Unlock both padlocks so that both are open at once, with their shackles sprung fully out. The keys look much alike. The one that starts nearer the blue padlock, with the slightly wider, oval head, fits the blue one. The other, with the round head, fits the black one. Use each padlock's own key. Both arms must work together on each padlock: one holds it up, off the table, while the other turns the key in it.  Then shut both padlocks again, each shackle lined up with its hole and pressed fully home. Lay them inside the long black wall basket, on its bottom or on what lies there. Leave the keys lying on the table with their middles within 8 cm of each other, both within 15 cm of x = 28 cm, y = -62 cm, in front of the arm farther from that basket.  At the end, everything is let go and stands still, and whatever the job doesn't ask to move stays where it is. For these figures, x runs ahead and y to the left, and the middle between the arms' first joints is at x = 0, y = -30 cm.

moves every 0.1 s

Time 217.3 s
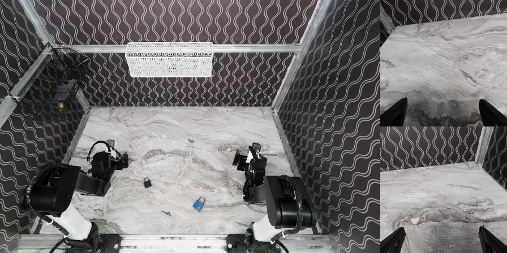C551 R569701376514530594599504484094 L411709383493544589599512502094

L513500492496502501500
L526500485492504502500
L545497473486507503493
L556495464482508504493
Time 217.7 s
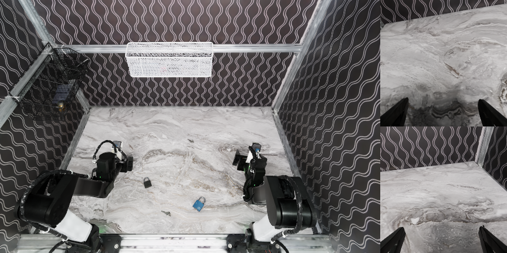C551 R569701376514530594599504484094 L418709380497549587599514495091

L562499457477507506491
L562504454473506507495
L560507450470505509492
L556509446469504510495
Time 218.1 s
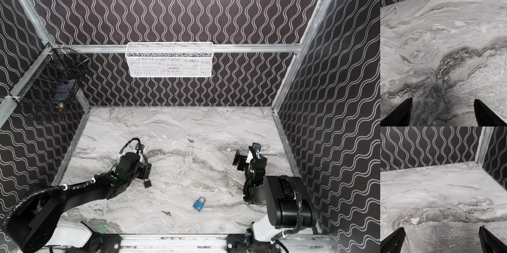C551 R569701376514530594599504484094 L448706366509568573596514475080

L555507444469504511492
L553509444469504512495
L552511443469504514492
L551509443470505514495
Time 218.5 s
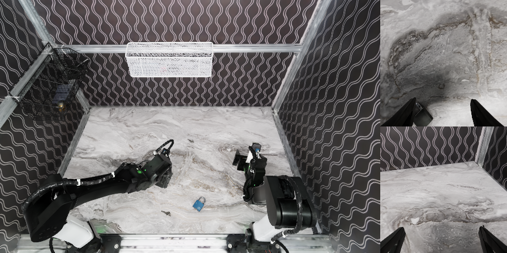C551 R569701376514530594599504484094 L472706352510585551591513460071

L553507442470506513492
L554504441469507512495
L554504441469507512492
L552503440469508513495
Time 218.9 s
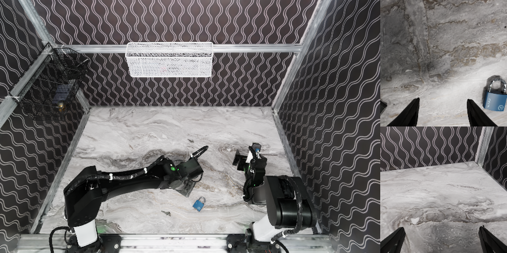C551 R569701376514530594599504484094 L497706338509596527585507448061

L542508445472507513493
L532512449474507513500
L513517460480504512500
L503519470484502510500
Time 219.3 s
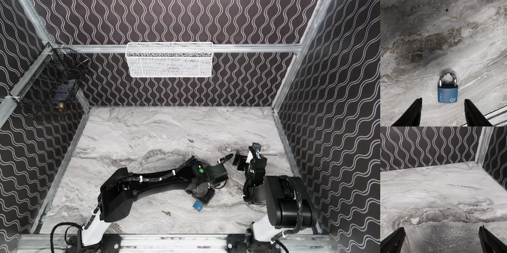C551 R569701376514530594599504484094 L513710327505600507580500440056

L492517479489501509500
L492513486493500507500
L493507490496500505500
L493503492497500504500
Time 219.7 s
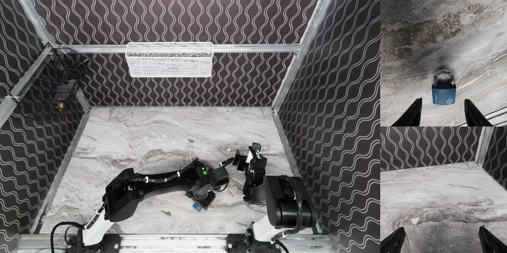C551 R569701376514530594599504484094 L512714324501600502580500440056

L493502492497500504500
L493502492497500504500
L493502493497500504500
L493502493497500504500
L493502493498500504500
L494502495498500504500
L496502497
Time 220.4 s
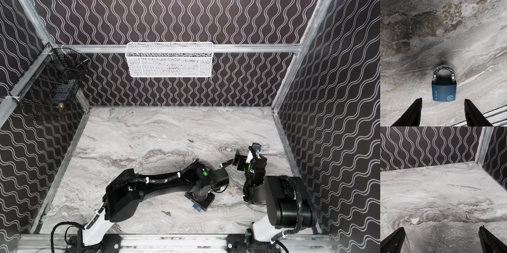C551 R569701376514530594599504484094 L511714323499600500580501440056

L498502499
hold
L502498501
L502498502
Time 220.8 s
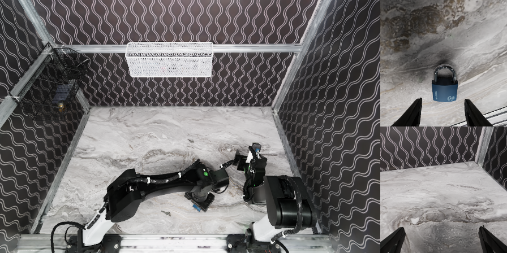C551 R569701376514530594599504484094 L511715322498600499580502440056

L502498501
hold
hold
hold
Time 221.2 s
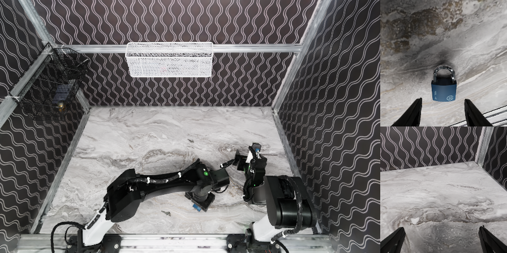C551 R569701376514530594599504484094 L511714322498600500580501440056

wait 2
L500504500
L501507500
L500512500
L500517500
L499519500
L498520499
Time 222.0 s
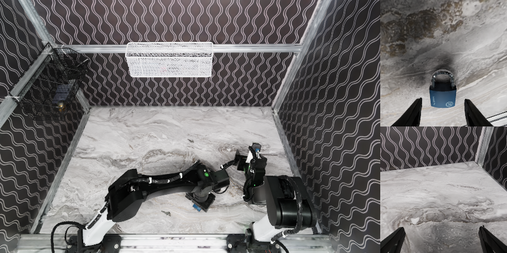C551 R569701376514530594599504484094 L512717323498600500580501440056

L498516499
L498513499
L498510499
L497508499
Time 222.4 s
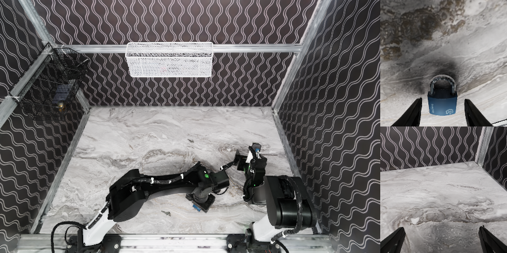C551 R569701376514530594599504484094 L512719323498600500580501440056

L497507498
L497507498
L497506498
L498504499
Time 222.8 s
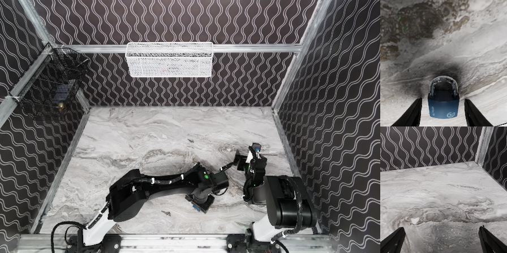C551 R569701376514530594599504484094 L511721322498600499580502440056

hold
hold
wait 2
L500502500500501500500
L501504501
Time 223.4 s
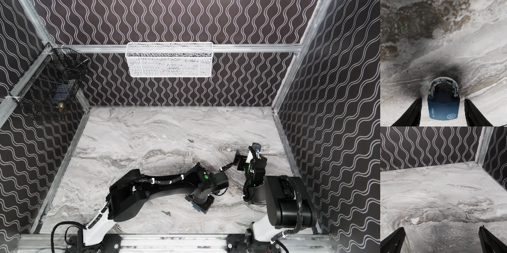C551 R569701376514530594599504484094 L511721322498600500580501440056

L500507501
L499508500
L498506499
L497506499
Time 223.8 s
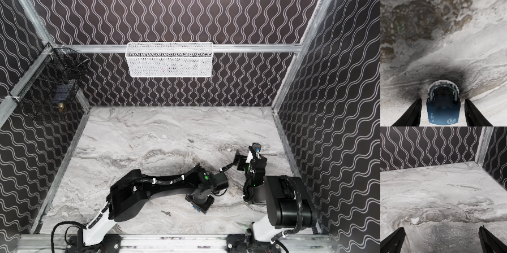C551 R569701376514530594599504484094 L511722322498600500580501440056

L497506499
L497506499
L497506499500501501460
L497506499500501501460
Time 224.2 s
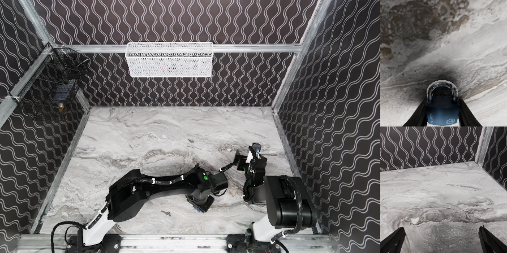C551 R569701376514530594599504484094 L512722322499600499580500440038

L496506500500501502461
L496506500500501502464
L496506500500501502464
L496506500500501502464
L496506500
L496506500
L496506499
L496506500
L496506500
L496506500
L496506499
L496506499
L496502500
L496498500
R489501493496496498500 L496489500
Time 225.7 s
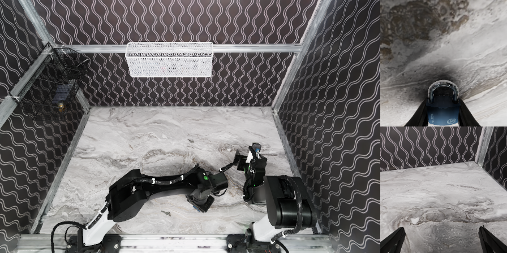C551 R569702376514531594599504484094 L512722322500600499580500440037

R479501486493492495500 L496481500
R463502475487486491493 L494469502502502499490
R454505467483482488493 L492458505504502496490
R447513458476480484491 L484448512510503489490
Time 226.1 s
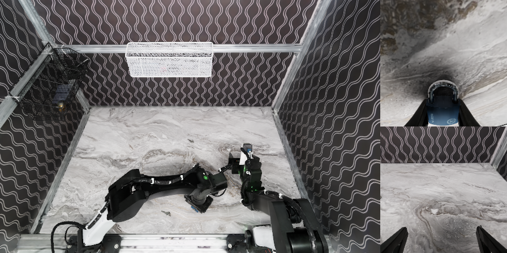C551 R556697370500536593600497501086 L509720321497600499580502440037

R447523452471480481495 L475438519515503484490
R448526450468480479493 L465435528522504477490
R452522451469481478495 L464437539528505471490
R454519450470481477492 L462442545532505467490
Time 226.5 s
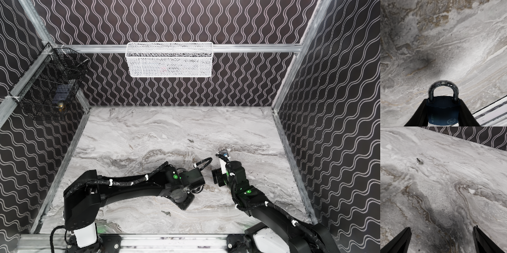C551 R534700356483558579594485531077 L491707324512599512578499437037

R456517449471481476495 L465443548534506466490
R458516450472482476493 L470440550536507464490
R459515450472483477495 L472437550537507464490
R459513450473483477492 L471435548538508464490
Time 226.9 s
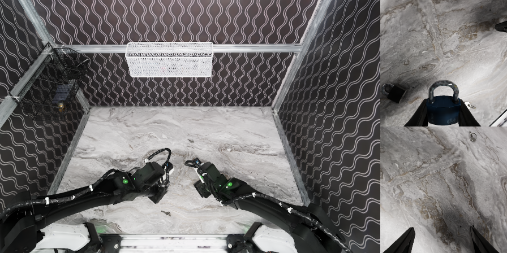C551 R515703341479580556577479560068 L473698334537585536576494436037

R459510451475483478495 L472432546538510464490
R458508451475482479493 L471429543539511465490
R457507450474481479495 L470426540541512466490
R458507449474481479492 L470423536543514466490
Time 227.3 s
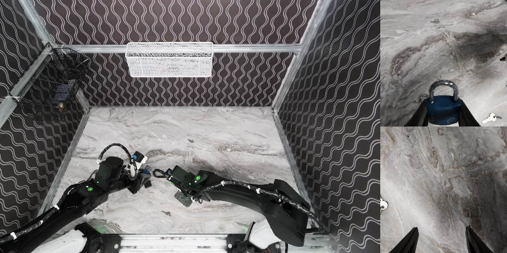C551 R496704329485594532557482580059 L456689347557560556576489436037

R459507448474480479495 L470421533545516467490
R469512453477482481494 L474421527544517471490
R478515458479484482500 L479421520544518475490
R494518468484489485500 L489427511540517482490
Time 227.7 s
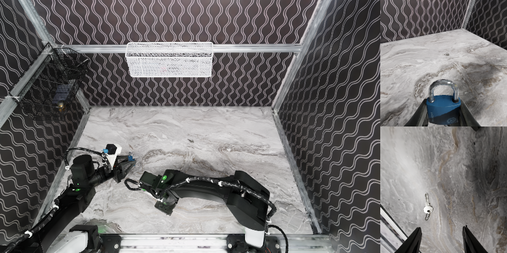C551 R480707317494599511539492592052 L442680358569527567572483432037

R501519476488492488500 L494434504536515487490
R508516484492495491500 L500443498530512492490
R508512490495496493500 L503452496525509496490
R508507493497497495500 L504461495520506499490
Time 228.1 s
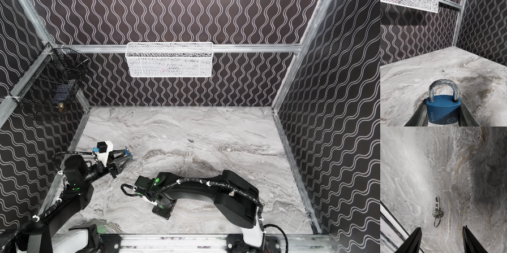C551 R479711314498600505536496593052 L441671359577509564564487425037

R508505494497498495500 L502468496517504500490
R509504494497498495500 L501473497514503501490
R509504494497498494500 L500475498513502501490
R509504494497498494500 L499478499511501501490
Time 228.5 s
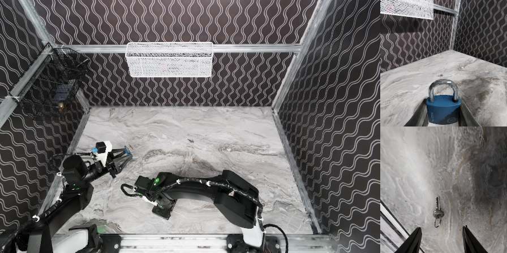C551 R479712314498600505535496593052 L442668358578505562562491422037

R509504494498498494500 L499481500510500501490
R508503495498498495500 L499485501507500501490
R506501496499499497500 L499490502504500501490
R504500498 L499494502
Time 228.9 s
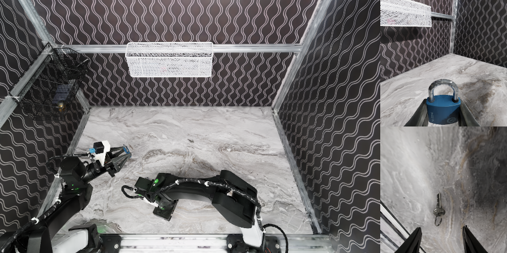C551 R481713313502600503534496594052 L442664358579501561561497421037

R502499499 L499496502
hold
L499502501
L499503501
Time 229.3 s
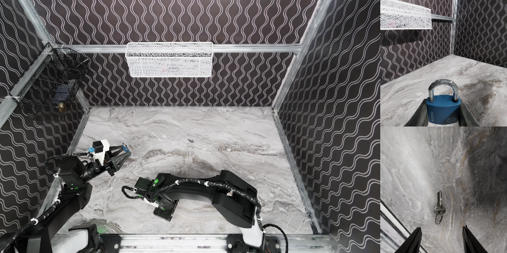C551 R481713313503600503534496594052 L442663358579501562562498421037

L500503501
L500503500
L500502500
hold
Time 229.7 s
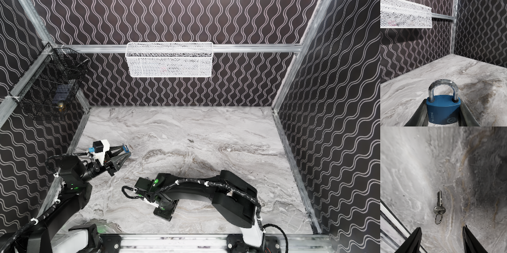C551 R481713313503600503534496594052 L442664358579501562562497421037

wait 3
R498503500
R496506500
R494511499
R494516499
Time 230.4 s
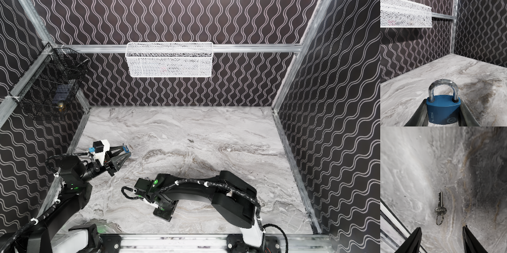C551 R480713312502600503533496594052 L442664358579502562562497421037

R495519499
R497520500
R500517500
R502515500
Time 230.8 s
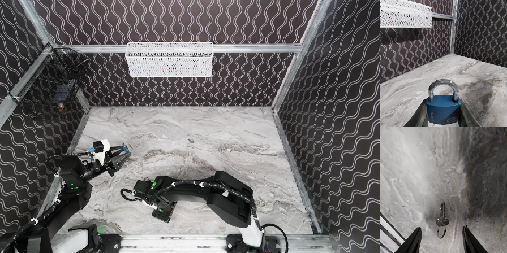C551 R479717312502600503533496594052 L442664358579502562562497421037

R502512499
R503510499
R503509499
R504509499
